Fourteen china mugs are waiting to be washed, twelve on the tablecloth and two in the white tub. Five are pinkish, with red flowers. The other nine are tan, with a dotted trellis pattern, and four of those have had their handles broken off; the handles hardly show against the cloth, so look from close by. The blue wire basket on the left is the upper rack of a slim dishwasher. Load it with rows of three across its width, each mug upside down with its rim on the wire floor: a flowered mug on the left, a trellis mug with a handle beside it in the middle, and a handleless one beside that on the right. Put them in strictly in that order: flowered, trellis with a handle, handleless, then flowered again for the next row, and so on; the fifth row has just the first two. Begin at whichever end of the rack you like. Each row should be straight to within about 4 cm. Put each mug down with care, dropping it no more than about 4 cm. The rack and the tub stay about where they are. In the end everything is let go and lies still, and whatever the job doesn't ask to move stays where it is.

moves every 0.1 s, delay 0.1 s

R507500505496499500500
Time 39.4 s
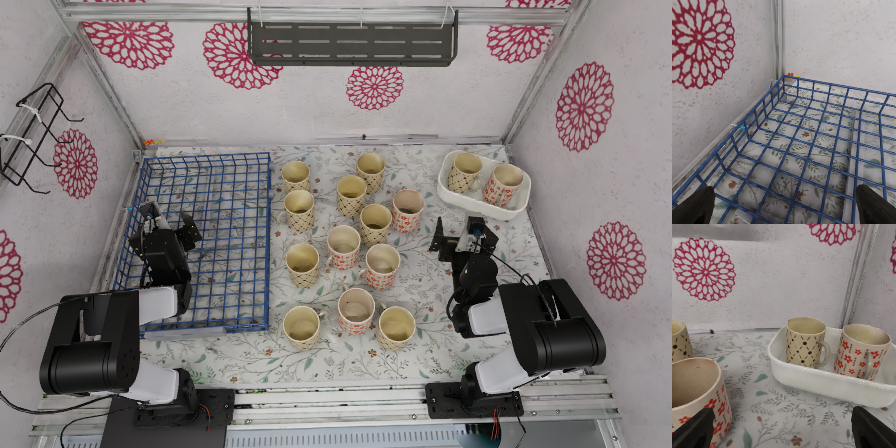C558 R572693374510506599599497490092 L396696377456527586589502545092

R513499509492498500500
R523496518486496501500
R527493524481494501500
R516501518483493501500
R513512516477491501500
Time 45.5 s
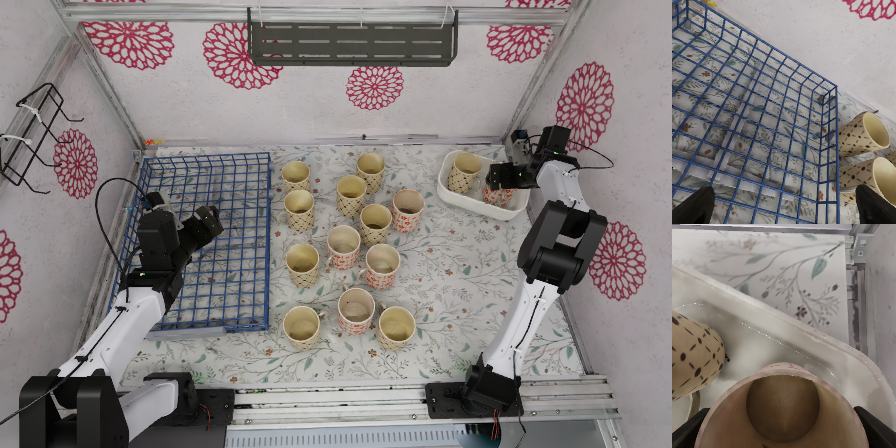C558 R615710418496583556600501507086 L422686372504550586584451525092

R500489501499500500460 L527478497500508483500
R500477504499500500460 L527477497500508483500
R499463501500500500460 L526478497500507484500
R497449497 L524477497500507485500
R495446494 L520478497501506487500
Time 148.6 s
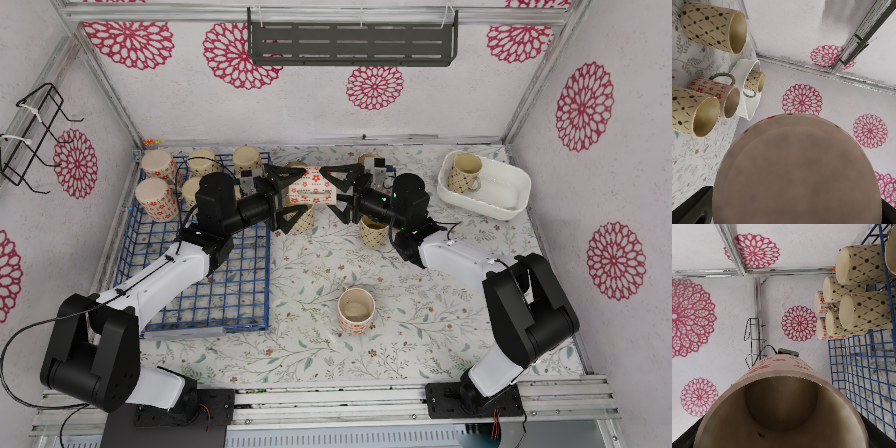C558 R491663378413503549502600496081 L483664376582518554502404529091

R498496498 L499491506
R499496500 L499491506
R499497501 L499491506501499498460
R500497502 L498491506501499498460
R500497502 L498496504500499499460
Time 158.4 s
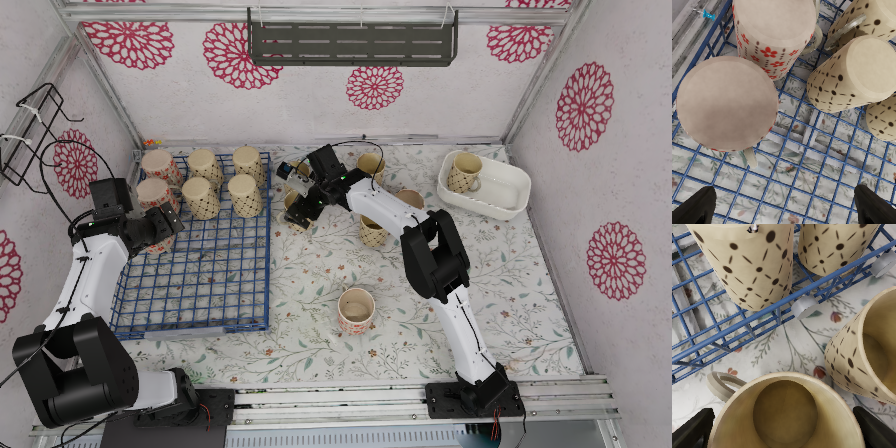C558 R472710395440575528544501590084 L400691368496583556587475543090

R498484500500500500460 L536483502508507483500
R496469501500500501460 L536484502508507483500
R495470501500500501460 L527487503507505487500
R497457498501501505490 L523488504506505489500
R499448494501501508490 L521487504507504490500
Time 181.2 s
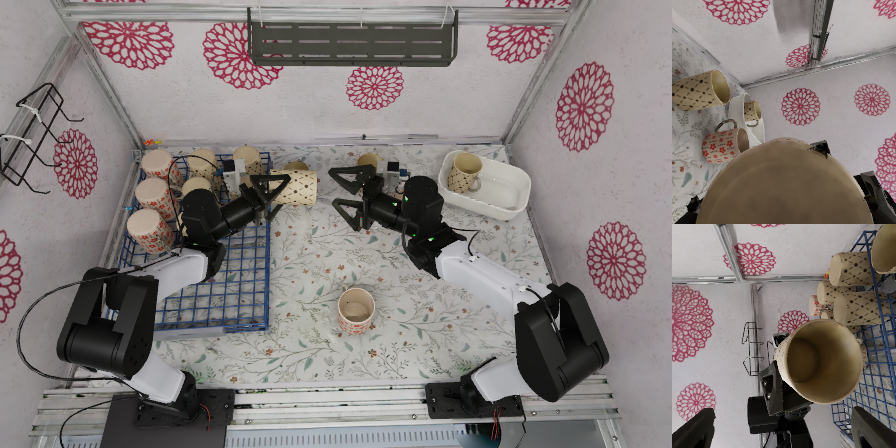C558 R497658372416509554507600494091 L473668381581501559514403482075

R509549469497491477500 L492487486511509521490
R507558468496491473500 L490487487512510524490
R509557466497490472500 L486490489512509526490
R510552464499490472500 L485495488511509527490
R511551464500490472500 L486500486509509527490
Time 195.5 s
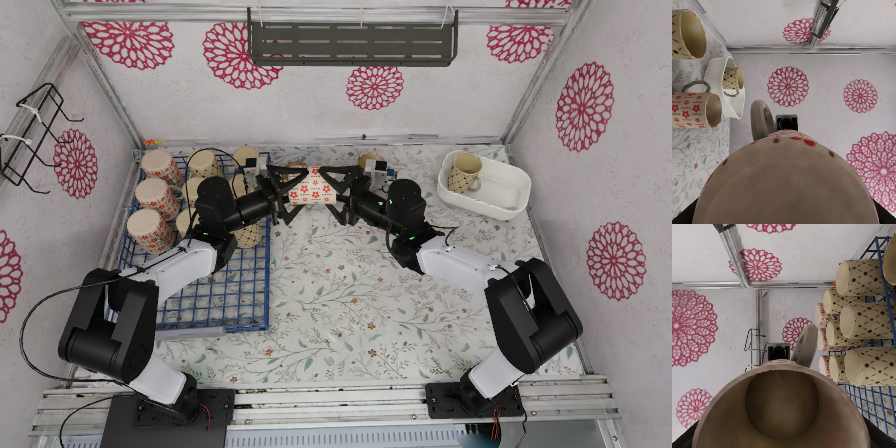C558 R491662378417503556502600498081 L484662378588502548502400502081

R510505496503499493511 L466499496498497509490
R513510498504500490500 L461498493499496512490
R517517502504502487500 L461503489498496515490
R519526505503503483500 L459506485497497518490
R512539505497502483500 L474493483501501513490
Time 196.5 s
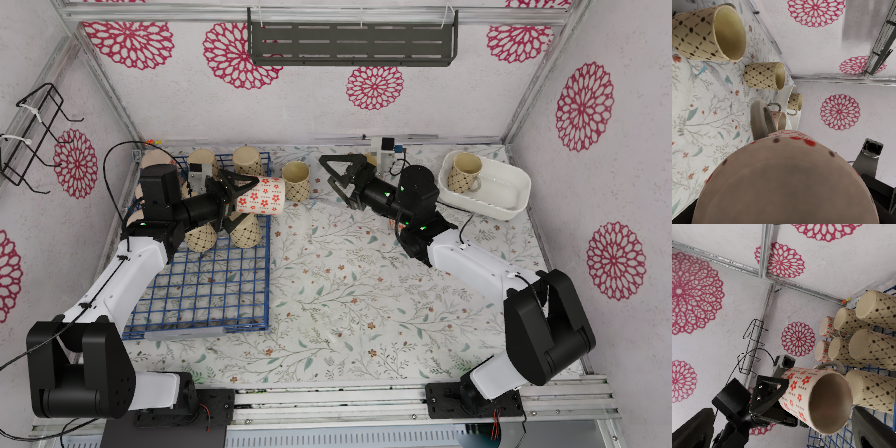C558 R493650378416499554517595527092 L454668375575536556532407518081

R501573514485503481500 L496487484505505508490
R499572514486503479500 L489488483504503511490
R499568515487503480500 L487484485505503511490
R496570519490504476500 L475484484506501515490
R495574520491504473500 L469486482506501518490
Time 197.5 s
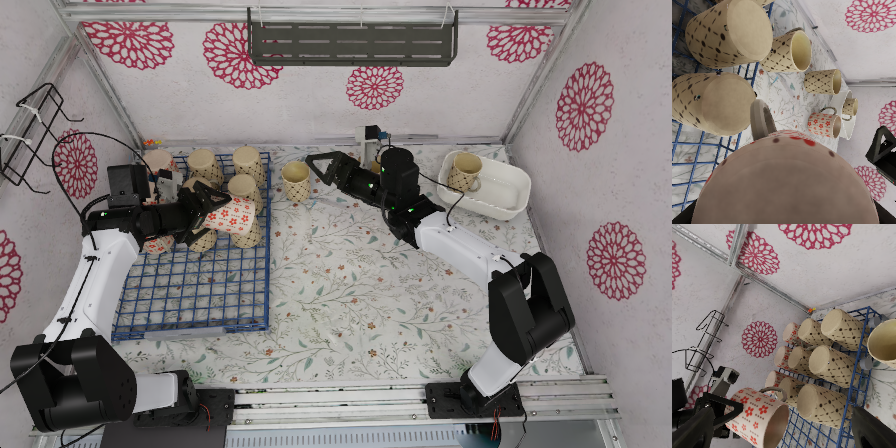C558 R489657386419514557542582538092 L436674368557562553559423526081

R501572508486503480500 L490486489505503509490
R504571505485503482500 L498486490505504507490
R501571510487504478500 L488490487504503511490
R498573515490504474500 L474493486504501516490
R499573512489503477500 L478491488505501514490
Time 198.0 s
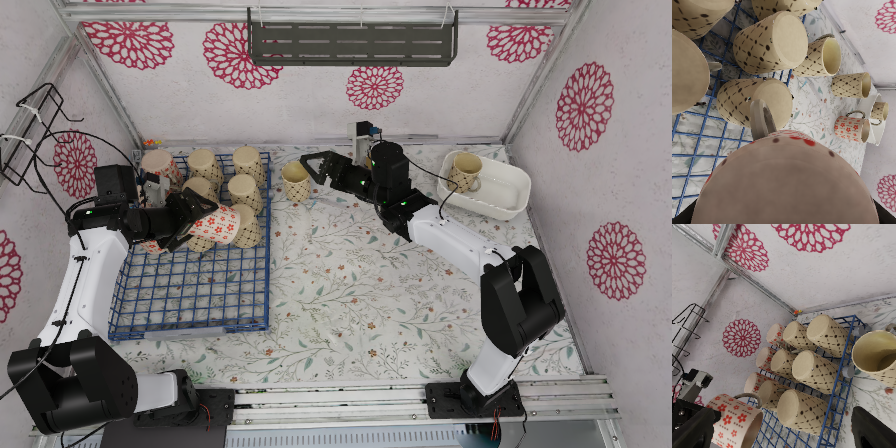C558 R486659390422520559551575542092 L428676365548571552568433530081

R503573506486503480500 L489488491505502509490
R507572502484503483500 L502484494506504505490
R506569503485504483500 L501484494506504505490
R502571508487503479500 L487489492505502510490
R499574513490503475500 L475494488503501516490
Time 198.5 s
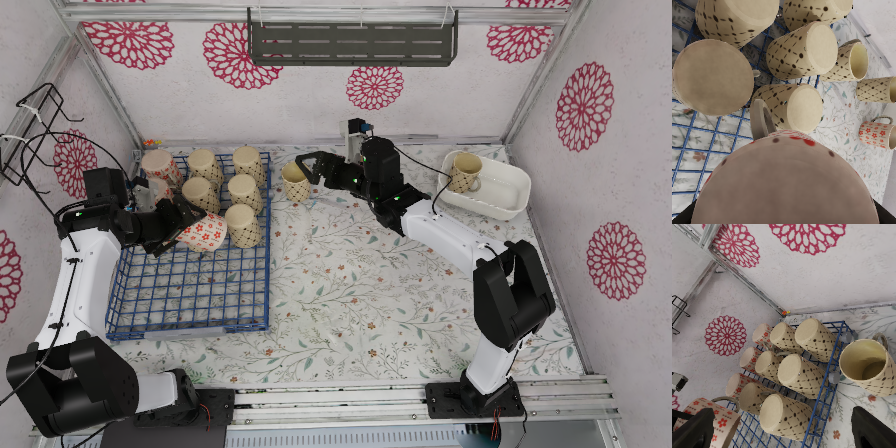C558 R485662392424524561558568545092 L422678363540576551574440532081

R500574510488503477500 L478493490504501514490
R504574504486503480500 L489489492504502510490
R506573502485503481500 L495488494505503508490
R504573507488504478500 L485493491504502512490
R500575512490503474500 L473498488503500517490
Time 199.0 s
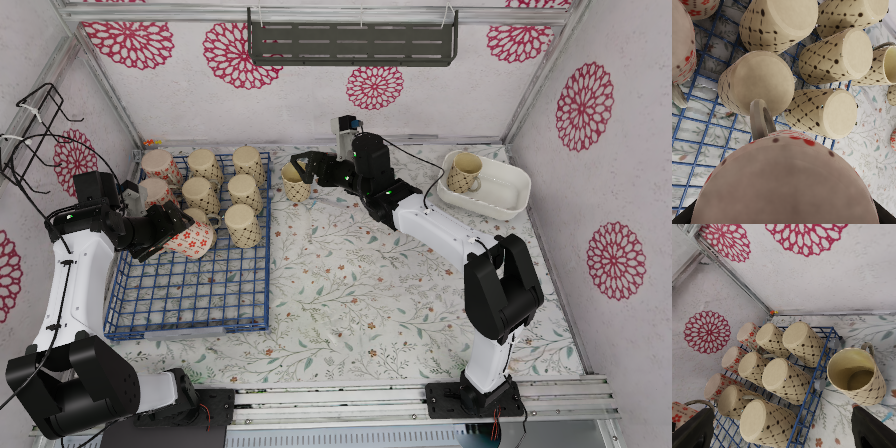C558 R483664396428529563565559548092 L414681360528582549581452534081

R501575508489503476500 L478497489503500514490
R505575503486503479500 L489497491502501509490
R510573498484503483500 L501496494503503505490
R509571501485504482500 L498498493502503505490
R505573506488503478500 L486504489501501511490
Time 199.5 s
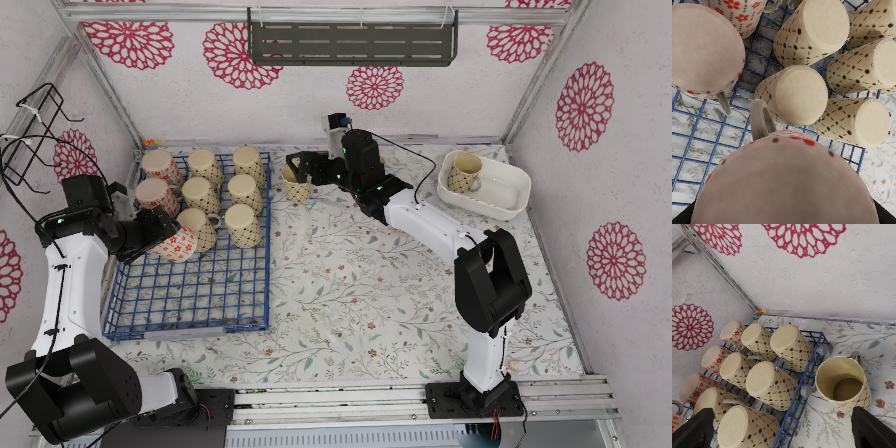C558 R481666399432533565571549550092 L406682358517585549585463536081

R505572505488503479500 L487503490501501510490
R505573501486503481500 L492500492502501508490
R509572497484503484500 L499494497504502505490
R506573502486503480500 L489499495503501509490
R506572502486503481500 L490499495503501508490
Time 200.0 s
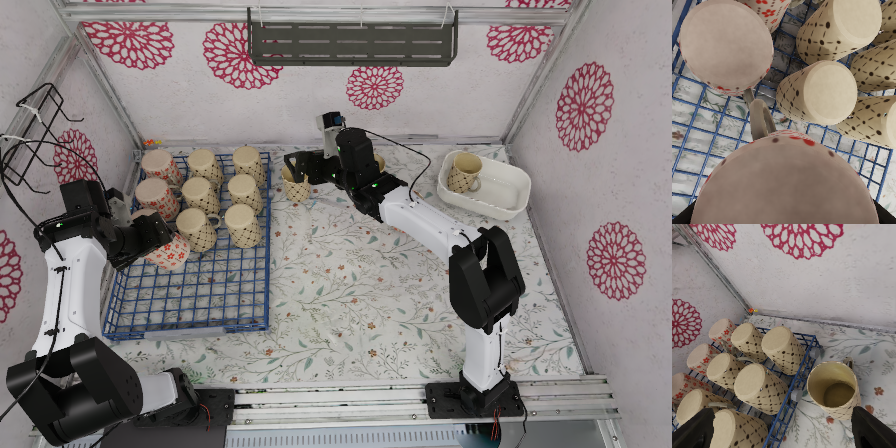C558 R480667401434535567575542551092 L401686356510588546587470538081

R506572501486503482500 L492497496504501507490
R509573496484503484500 L498493499505502505490
R508572499485503482500 L495495499505502507490
R508572499485503483500 L496495499504501506490
R508572498485503484500 L497495498504501505490
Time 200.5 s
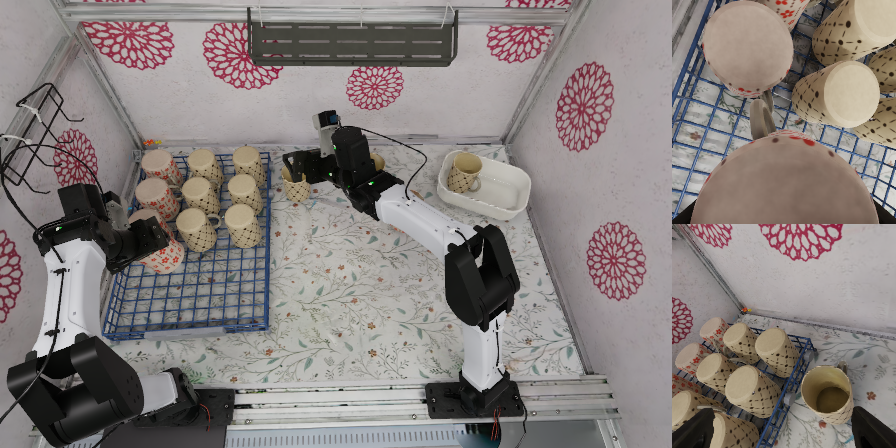C558 R479668403437536569577537552092 L398688354504589545589476539081

R508571496484503485500 L500492499505502504490
R507573500486503481500 L492504500504501507490
R506573500486503482500 L493504500504501507490
R507573499485503483500 L494502500504501506490
R509572496484503484500 L498494502505501505490
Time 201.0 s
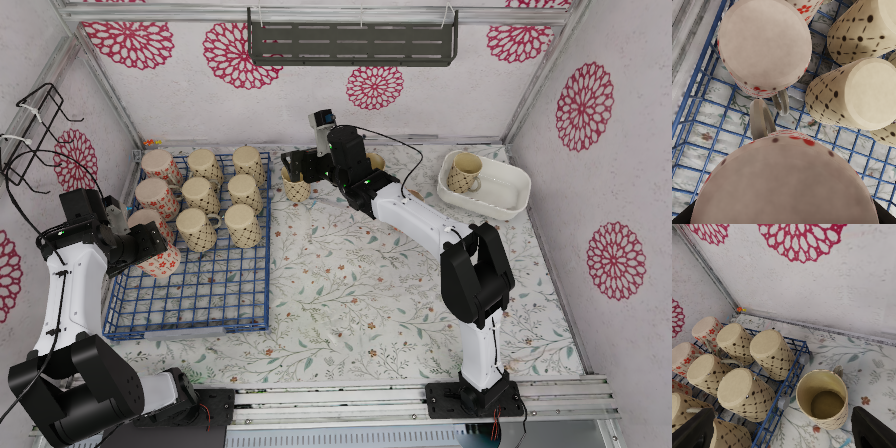C558 R478669404438537570579533552092 L396691353500590544589480540081

R508573500486503481500 L490503504505501508490
R507572500486503481500 L492504503504501507490
R507571499485503483500 L494503502503501506490
R509572496484503484500 L498496503504501504490
R508574499486503481500 L490506504504501508490
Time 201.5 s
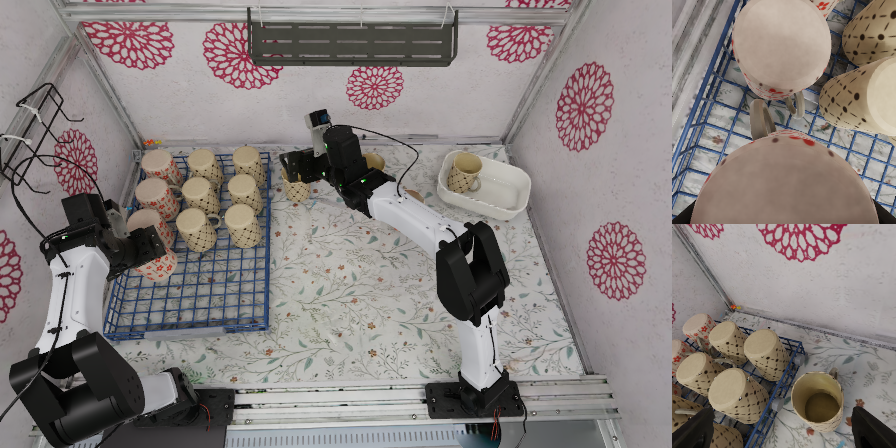C558 R477670406440538571580528552092 L393693353496590544590484541081

R508573499486503481500 L491507503503501507490
R508572499485503482500 L493505502503501506490
R509572496484503484500 L496498504503501504490
R510570496484503485500 L497497505504501504490
R508572499486503482500 L493508504503501506490
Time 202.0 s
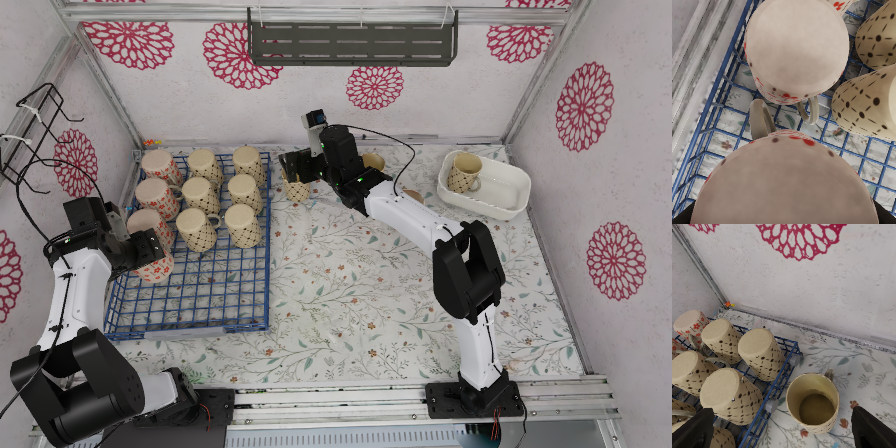C558 R477671407442539572582524553092 L391696353492590544590488541081

R508572499486503482500 L494508503502501505490
R506570500487502481500 L491515503501500506490
R506561499489502482500 L489514504502500507490
R506552500491502483500 L488514505503500508490
R506550499492502483500 L489512505503500508490
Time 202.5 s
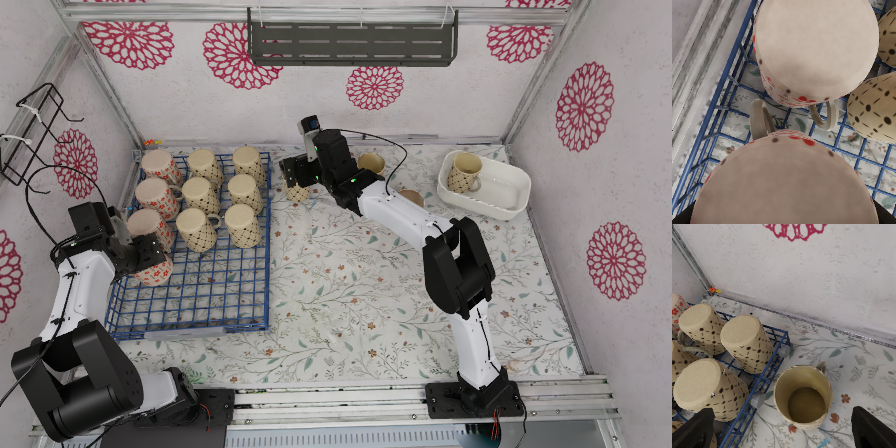C558 R476678409447545572584517551092 L388702353489590542590492542081

R507552498491502484500 L490508506503501507490
R508554497490502485500 L492504506504501507490
R508555497489502485500 L494503506504501506490
R507555498490502484500 L496504505503501505490
R506554499490502483500 L497505505503501504490
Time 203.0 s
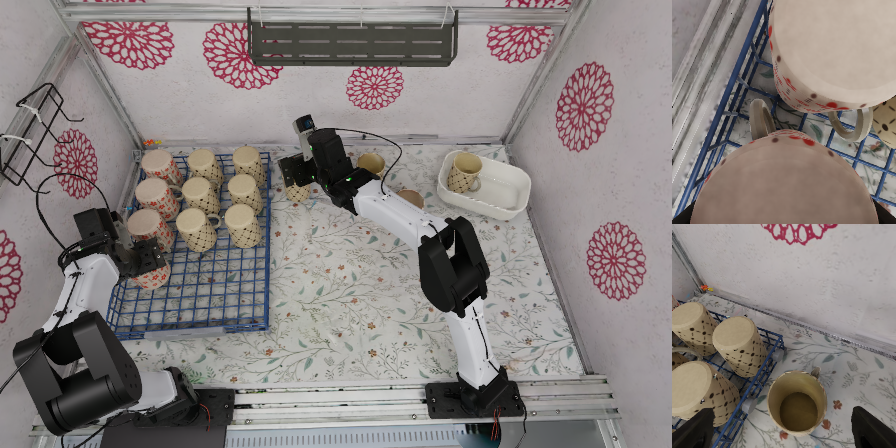C558 R475678411450545574585510551092 L385707354484589542591496542081

R506555498490501483500 L498505505503501503490
R507555497490501484500 L499503504503501503490
R509555495489502486500 L500503503502501502490
R510553494488502487500 L501503501
R509552494488502489500 L501503500
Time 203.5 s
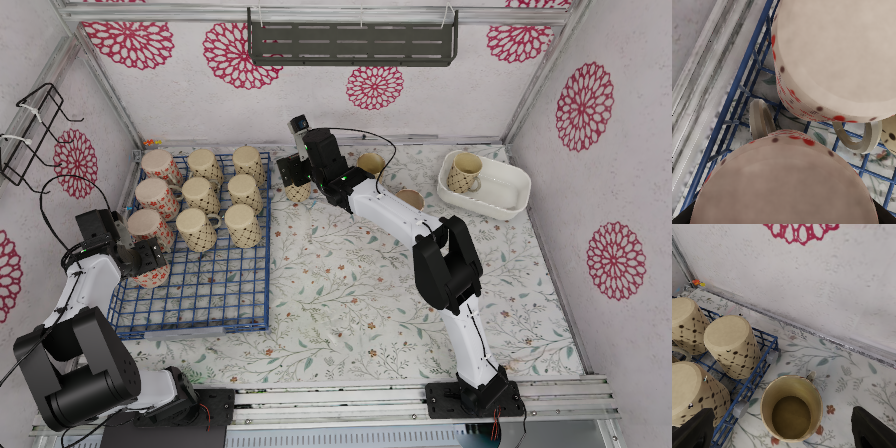C558 R474680412453546575586503552092 L384708355482588543591497542081

R509551494488502489500 L502502499
R509551494488502489500 L502502499
R508547493488502490500 L502502499
R507535493490501492500 L503502498
R505519494494500495500 L503502497
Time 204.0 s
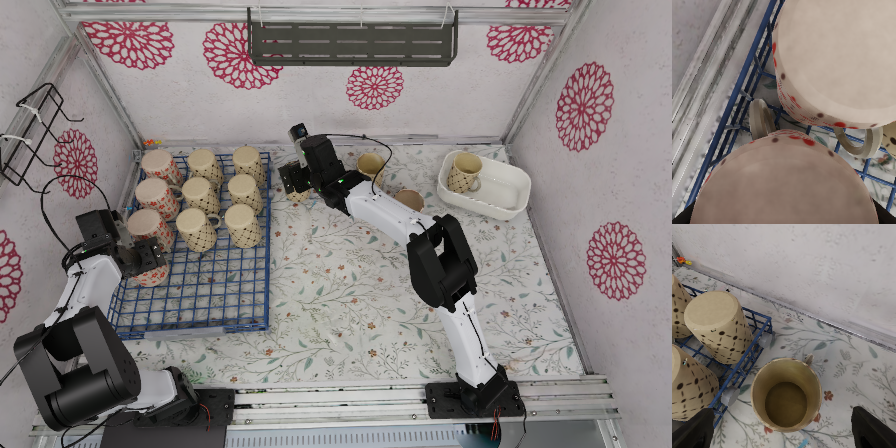C558 R475689412457554573586501550092 L384708356481587545591498542081

R503506496497500498500 L503502497
R502500498 L502502497
R501499499 L502502497
R501498499 L502502497
R500497500 L502502497
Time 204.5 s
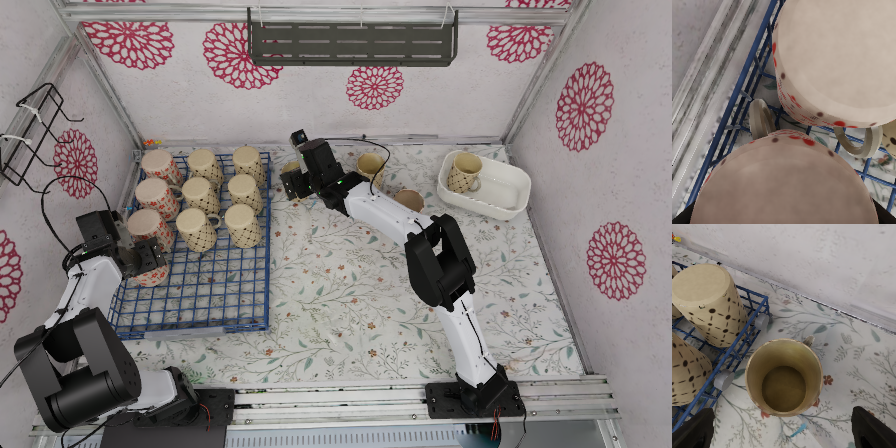C558 R476693410459558570586500550092 L384708356481587545591498542081

R500497500 L502502497
R500497500 L502502497
R500497500 L502502497
R500497500 L502502497
R500497500 L502502497
R500497500 L501502498
R500498500 L501502498
R500497500 L501502498
R500498500 L501502498
R500498500 L501502498
R500498500 L501502498
R500498500 L501502498
R499507502502500501500 L501502498499500500514
R497516505503500502500 L501502498499500500511
R496529508502500501500 L501502498499500500510
R494536512 L498497504
R494534512500500500500 L496493509504500502500
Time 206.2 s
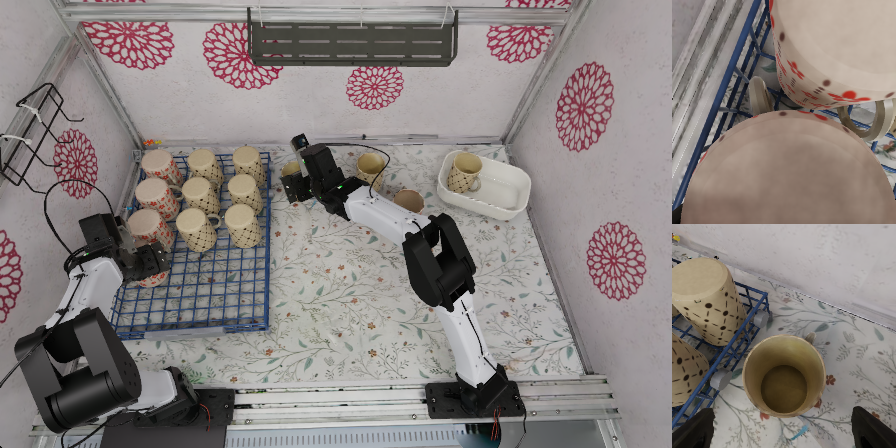C558 R476696411458556572586500550092 L385710353483590541591498542090

R493545516497500498500 L496486509505500502500
R491549520495500497500 L496479508505500502500
R487536527497500498500 L498467505504500502500
R487525527 L499455502504500502500
R492514518 L506451499505500499500
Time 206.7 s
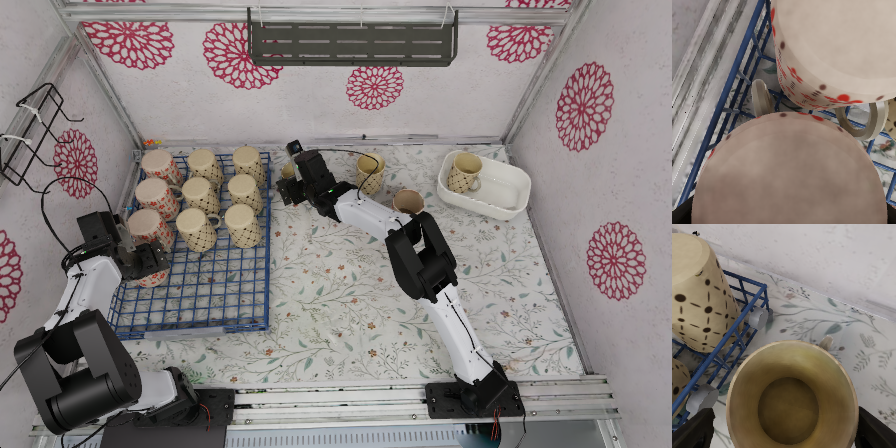C558 R471707417459557571586500550092 L385707353482589542591498542090

R497510511499500499500 L514455495504501496500
R502513505 L523469495503502490500
R503516503498500498500 L530479498503502486500
R503516503498500498500 L534484502504503483500
R503516503498500498500 L535483505506503482500
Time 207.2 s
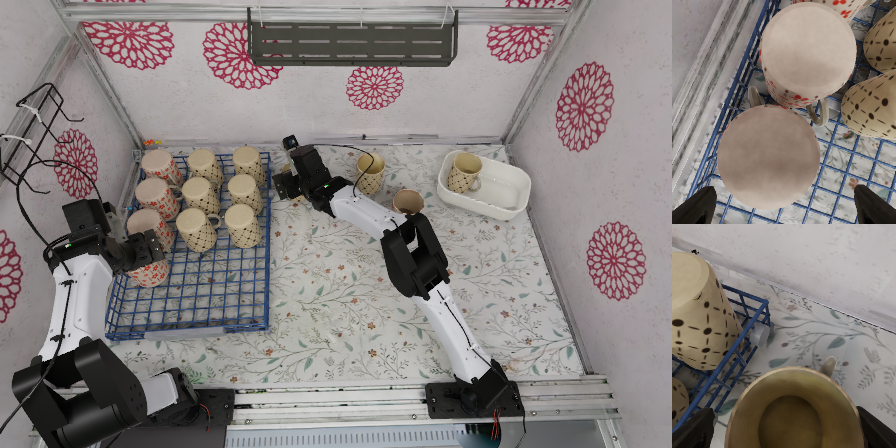C558 R469706420458556572587500550092 L390695352488589545591492541090

R503516503498500498500 L535479508508503481500
R502516503498500498500 L535477509509502481500
R502513503 L535476510509502481500
R501506501 L536476510509503481500
R499498500500499500460 L535475510508503481500
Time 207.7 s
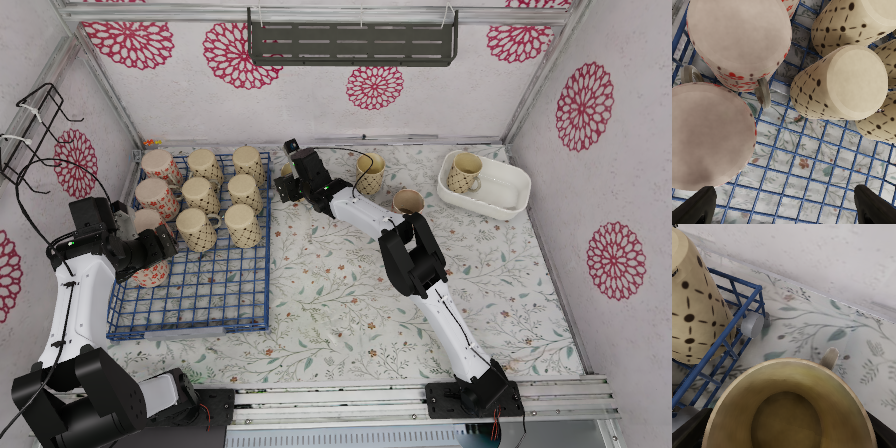C558 R470711421460558571587499550092 L402692353507587548588472538090

R498494500501499501460 L536475510509503481500
R500482497500499501460 L536474510509503481500
R504469494501500501460 L536474509509503480500
R509458486500501504460 L532476509508502482500
R514448478500501506490 L528478509508502484500
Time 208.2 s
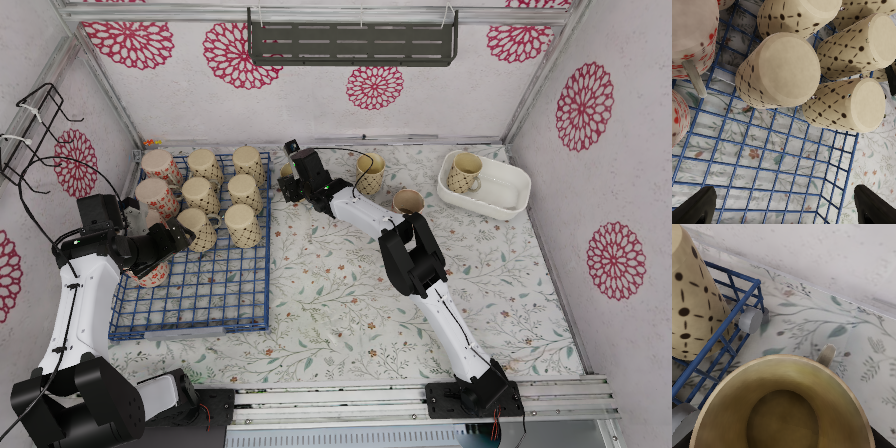C558 R471712420460559570586499550076 L414687355525581552582453534090

R517437472500502509490 L525479509508502486500
R512435481503502511490 L519481508508502489500
R509426484505504516490 L519482507507502489500
R508419485506505521490 L521483507507502488500
R506427489507505519490 L517486506506502490500
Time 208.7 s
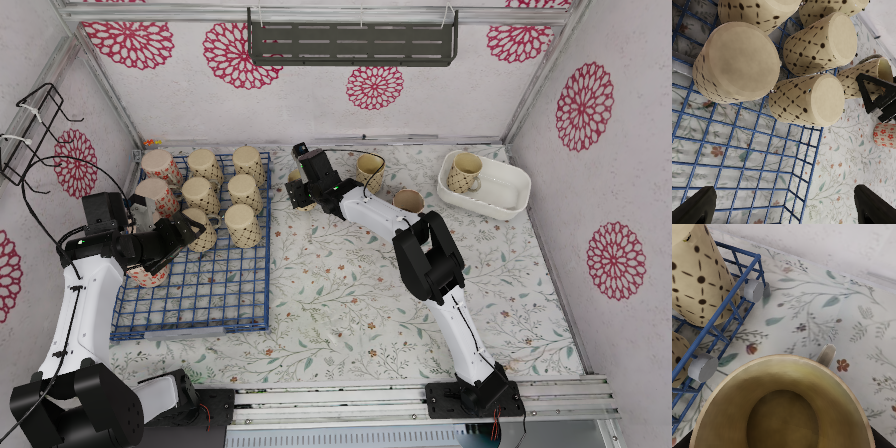C558 R477707410460565564587505549076 L421684357536575555575442531090

R505420489508505521490 L518486506507502490500
R501428496509504519490 L513487505506502492500
R501437498509503516490 L511488504506502494500
R500435496508504521490 L517485505507502491500
R503433491506506527490 L525483506508503487500
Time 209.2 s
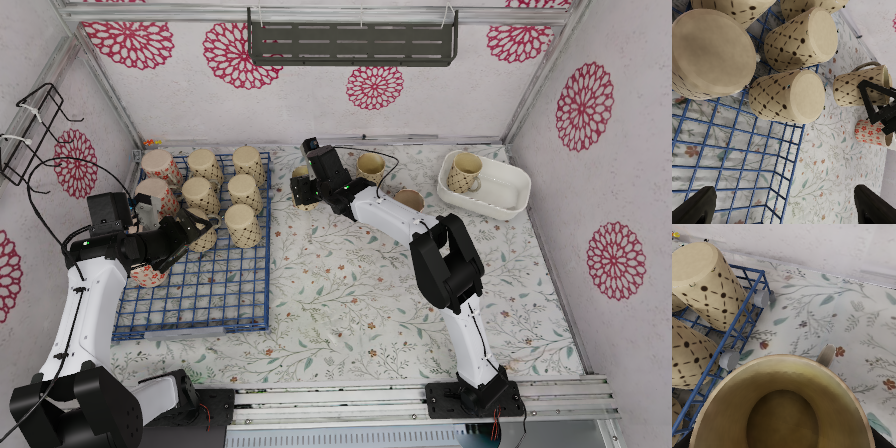C558 R479698406456563565588516544076 L425682357542571556570435530090

R505427486504508532490 L532480507508504483500
R501426492507507528490 L524481507507503486500
R496428499510505523490 L515483506507502490500
R497428497509505525490 L517482506507502489500
R501432490506506529490 L524481506508503486500
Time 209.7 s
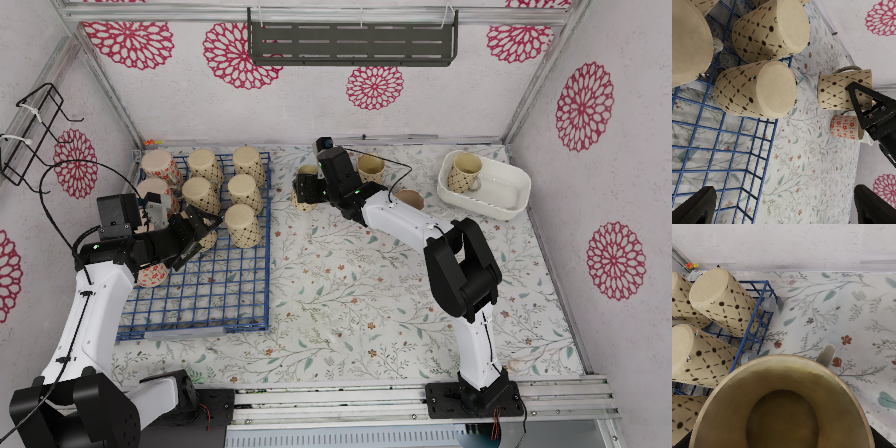C558 R482692402451558565587534535076 L432680359551564558562426526090

R504430483504508533490 L531478507509504483500
R505425483505509537490 L533476507509504482500
R501426491508507531490 L524477507509503486500
R501426491508507532490 L524475508509503485500
R501428489508507534490 L525475508510503484500
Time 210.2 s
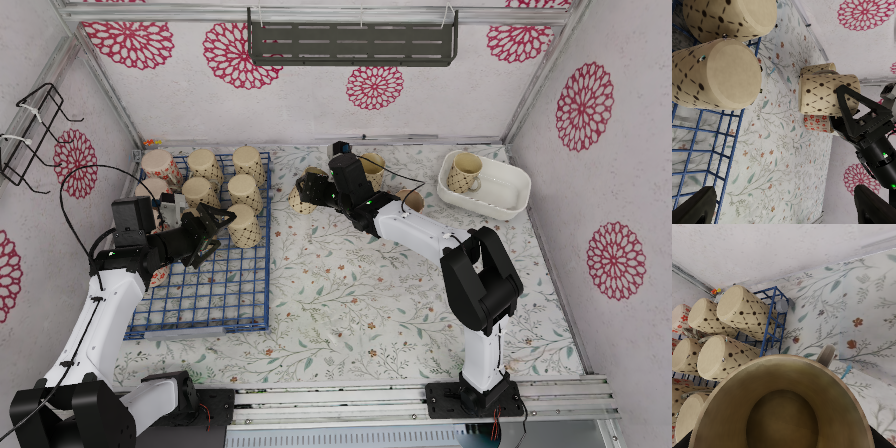C558 R484686396445551566580556523076 L441677360561553559551417522090

R505431483506508536490 L531474507510504482500
R505431481505509538490 L533472507510504481500
R505427481505509539490 L532469508511504481500
R506427482506510540490 L531467508512504481500
R505428480506510540490 L531467508512504480500
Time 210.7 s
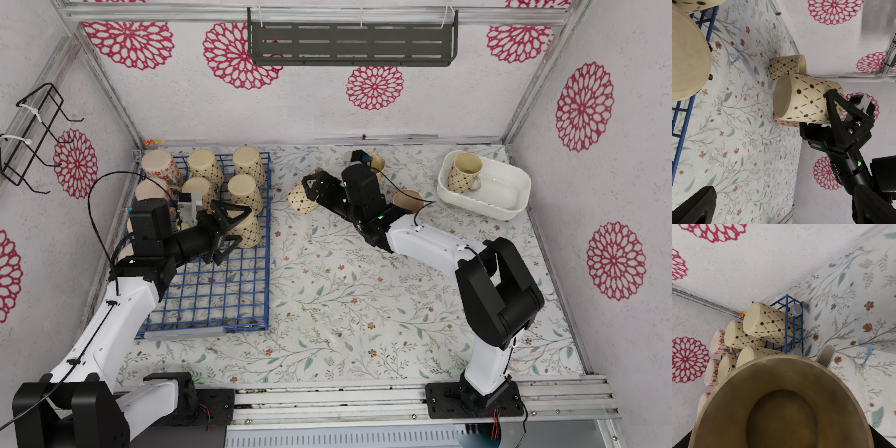C558 R487682391442542570565575509076 L451675361570541559537409519090

R504431479507509540490 L531467508512504480500
R505434479507509539490 L529469508511504481500
R505437485508508533490 L521472507509503485500
R506438487509508531490 L517473507509502487500
R507438489510507529490 L514475506509501488500
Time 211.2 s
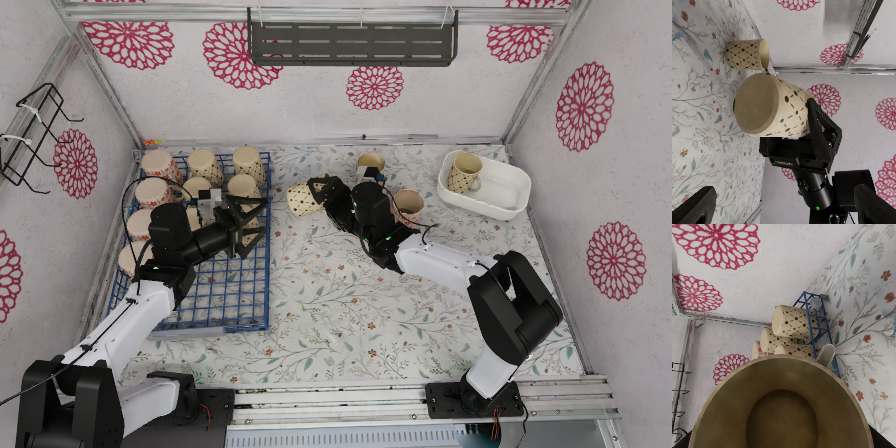C558 R488677384439528574538592496076 L463669363578521558517402511090

R507441487510507527490 L514479505508501490500
R507443488510506525490 L511483504507500491500
R506444489510505522490 L508483504507500493500
R507445489510505521490 L507484503507500493500
R507446488510505521490 L507485503507500493500
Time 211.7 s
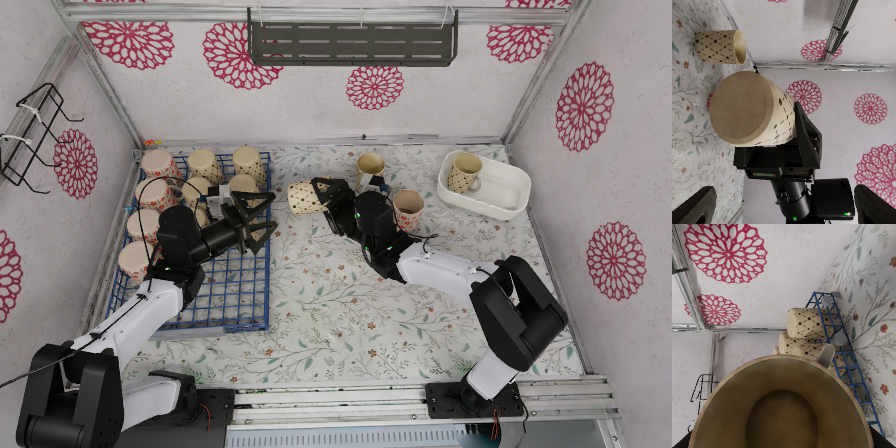C558 R489675382441522578523597491076 L468666364581511558508401508090

R508448487510505522490 L508486503507500493500
R507449487510504521490 L507487502506500494500
R507450490511504518490 L504487502506500495500
R506449492512503516490 L501488501506500497500
R505448493512502514490 L500490501505500498500
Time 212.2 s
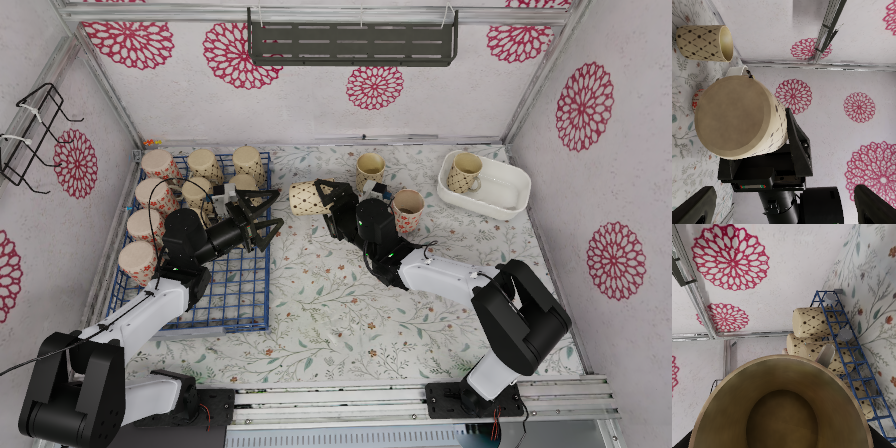C558 R490675380442518580514598487076 L470664365582505558502400506090

R505449493512502514490 L500492501504500498500
R505450493512502513490 L500493501504500498500
R504453493512502512490 L500494501503500499500
R503461496510501510490 L500496500
R502475498507500507490 L500498500
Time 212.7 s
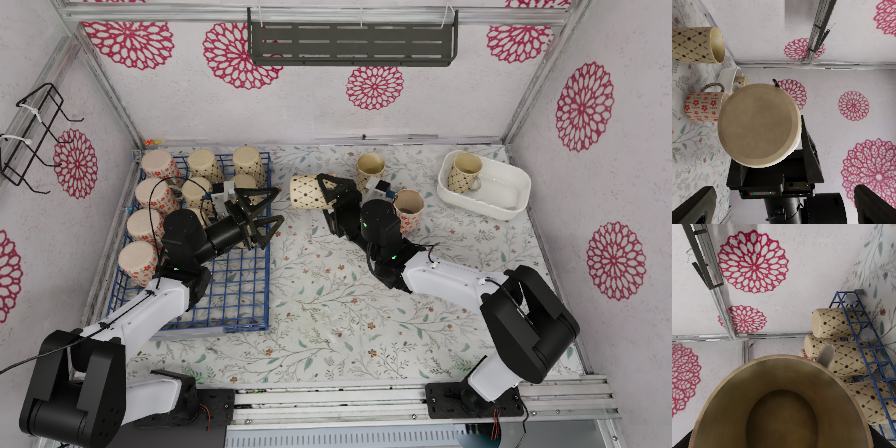C558 R491666378443509581506600493076 L470663365582502558501400503090

R501490500504500503490
hold
R500503501
R500504501
R499503501
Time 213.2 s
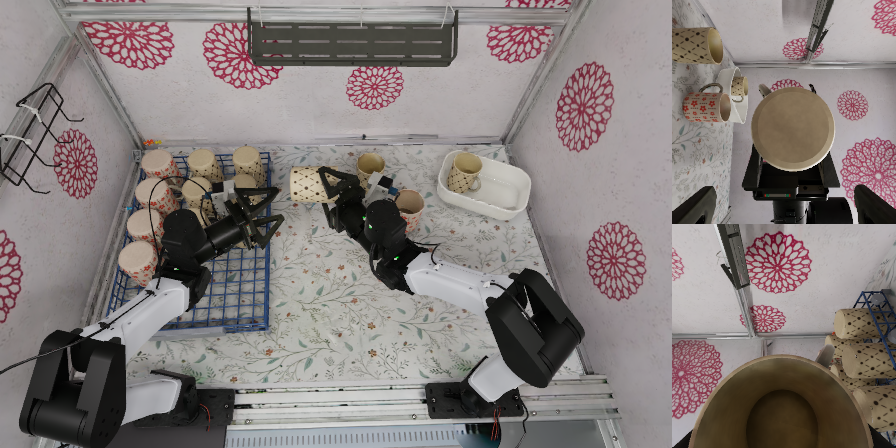C558 R491661378443502582501600499076 L470662365582502558501400502090

R499503501 L507498503500499500500
R499503501 L514496506500498500500
R499503501 L523495509
R499503501 L527492514
R499503501 L526491521502499499500
R499503501 L524493526
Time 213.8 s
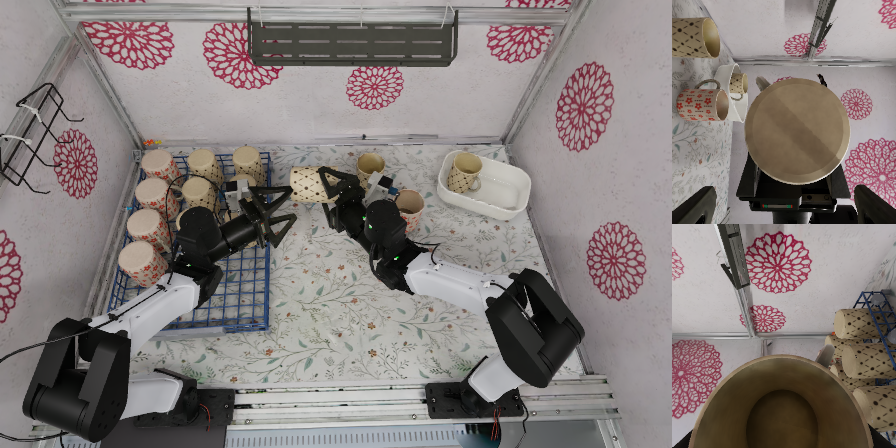C558 R491661378443502582501600499076 L478662367582503557501400503090

R499503501 L517495529
R499503501 L512493529502499499500
R499503501 L505491524
R498502500 L502493521
R499502500 L500494512
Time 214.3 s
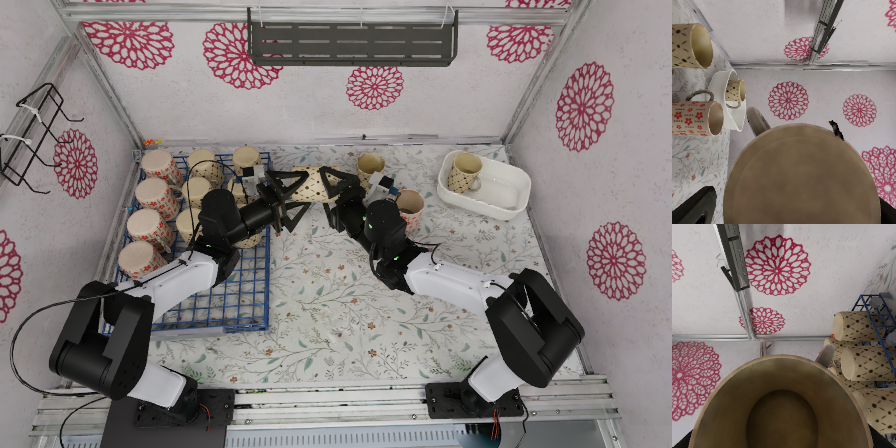C558 R492661378444502583502600499076 L485663376582503557501400503090

R499502500 L499492508
L498493505
L498492505
L498493505501500500460
L498493505501500500460
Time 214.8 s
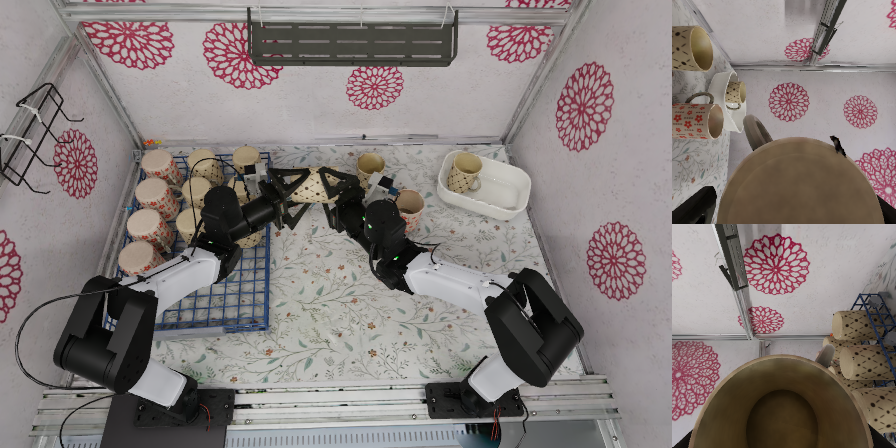C558 R492662378443503582502600498076 L485663378582502557501400502082

L498497504500500500460
L498498504500499500460
R507502496500499496517 L485498501500499505460
R514505493500498492517 L472498497499498509490
R522509491500496486515 L459500493499497516490
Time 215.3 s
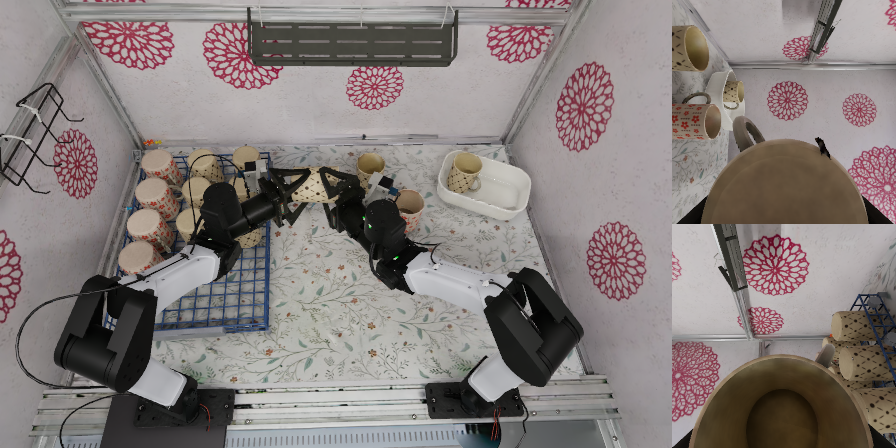C558 R491662378442503581502600498084 L484662378582504556503400503073

R531514492499497481500 L454496487501497520490
R531513495499499481500 L464496485502499518490
R523526502496497476500 L472496481503502520490
R515546509492495470500 L479494477504505523490
R513555516489494466500 L476492475505506525490
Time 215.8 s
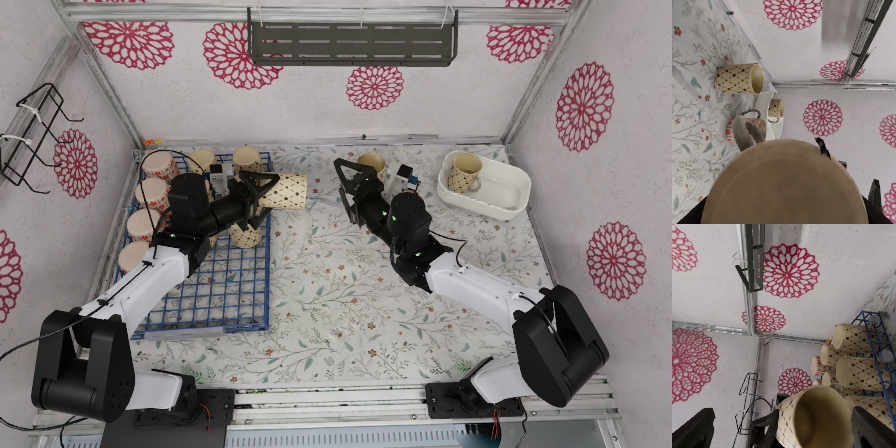C558 R501657378441503580515599507092 L466668377574527562524404513073

R514550520490494466500 L473490474506505526490
R513551520490494466500 L472494474506504527490
R513554518489494465500 L471500475504504528490
R514556517489494465500 L470504476503503529490
R516556516488494465500 L468506478503503529490
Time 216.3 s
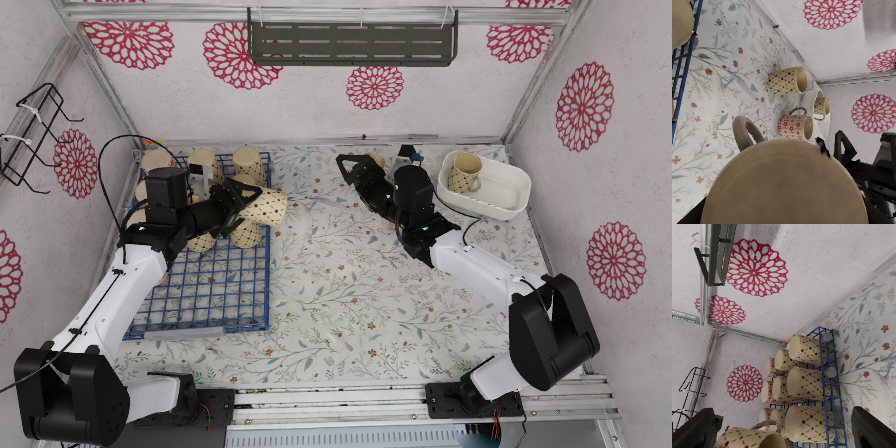C558 R505663388441522578545589509092 L454670371563550560553417514073

R518555515488494465500 L467507477504503529490
R519554515488494466500 L467506478504503529490
R519554514488494466500 L467507479504503530490
R520554513488494466500 L466506481505502530490
R521554512488494466500 L465508483505502530490
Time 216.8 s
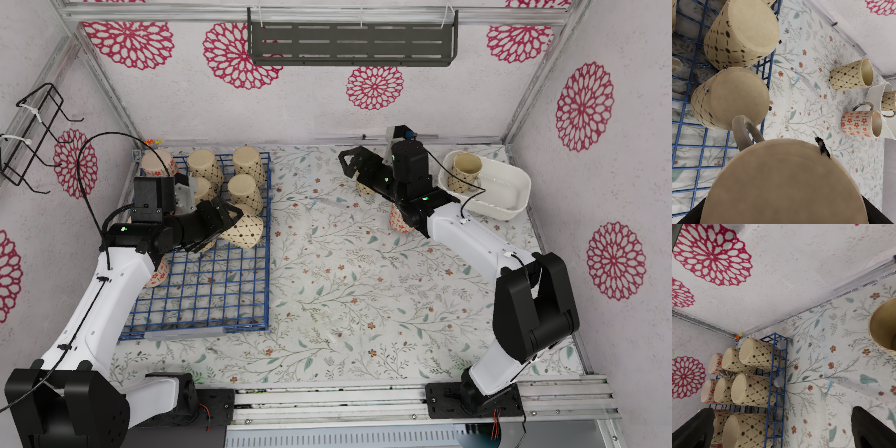C558 R510670398448540575571569513092 L441678363542571556578440517073

R523553512488495466500 L464510483505502529490
R525552511488495466500 L463517483503501529490
R527552511488496465500 L462525481501501530490
R526550508488497468500 L465530487500501527490
R525548505488498470500 L468532493501501523490
